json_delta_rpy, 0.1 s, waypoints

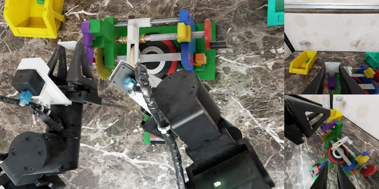R 351 -30 177, 46 68 -58, 83 -56 0, 22. L 405 98 219, 100 0 -9, 0 -100 1, 33. Camera 299 -189 692, 7 32 -95, 3 -95 -32

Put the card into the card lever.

{"right": {"position": {"x": -0.3, "y": 0.5, "z": -0.1}, "rotation": {"roll": -0.2, "pitch": -0.3, "yaw": 0.2}, "grip": 0.25}, "left": {"position": {"x": -1.9, "y": -2.1, "z": -20.0}, "rotation": {"roll": 0.3, "pitch": 1.2, "yaw": 0.2}, "grip": 0.00}}
